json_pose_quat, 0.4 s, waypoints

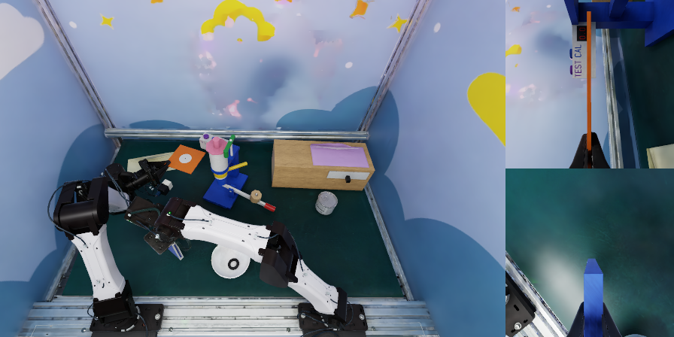R 189 200 164, 26 34 -91, 79 -61 0, 13. L 492 259 149, 67 -74 1, 1 0 -100, 3. Camera -131 -47 880, 63 -2 -77, -1 -100 2
{"right": {"position": [0.189, 0.200, 0.164], "rotation": [0.097, -0.877, -0.429, -0.193], "gripper": 0.013}, "left": {"position": [0.492, 0.259, 0.149], "rotation": [0.256, -0.251, 0.659, -0.662], "gripper": 0.003}}

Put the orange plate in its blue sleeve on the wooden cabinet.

{"right": {"position": [0.199, 0.188, 0.210], "rotation": [0.186, -0.890, -0.347, -0.229], "gripper": 0.000}, "left": {"position": [0.493, 0.259, 0.150], "gripper": 0.000}}
